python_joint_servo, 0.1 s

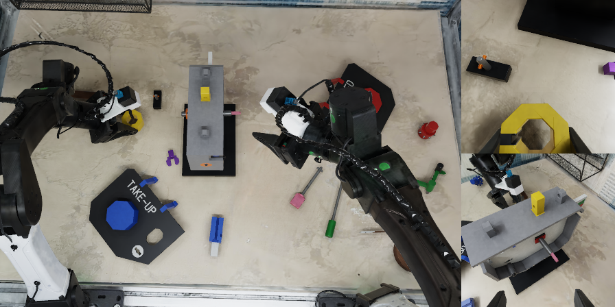R joints 22 77 63 -22 -31 -23, 329 -77 254, 44 73 -52, 86 -50 3, 57. L joints 5 118 75 -37 42 74, 408 228 40, 19 -66 -73, -96 -29 2, 46. Camera 33 -11 1002, 30 0 -95, 3 -100 1
right.servo_j([0.380, 1.342, 1.100, -0.389, -0.535, -0.397])
right.gripper.move(0.057)
left.servo_j([0.088, 2.063, 1.309, -0.642, 0.739, 1.296])
left.gripper.move(0.046)

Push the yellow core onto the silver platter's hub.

right.gripper.move(0.058)
left.servo_j([0.089, 2.013, 1.325, -0.675, 0.739, 1.298])
left.gripper.move(0.000)
